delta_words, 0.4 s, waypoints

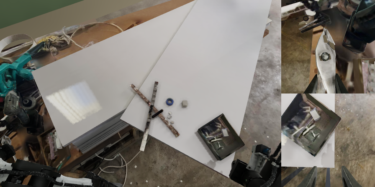R 370 644 59, 24 85 47, 88 1 -47, 42. L -667 828 157, -33 81 49, 82 -2 57, 26. Camera 970, 0 86 50, 100 0 0

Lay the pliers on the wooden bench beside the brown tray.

R right 0 tipaway 0 open 1 L left 33 down 33 away 32 tipaway 3 tipleft 4 close 26
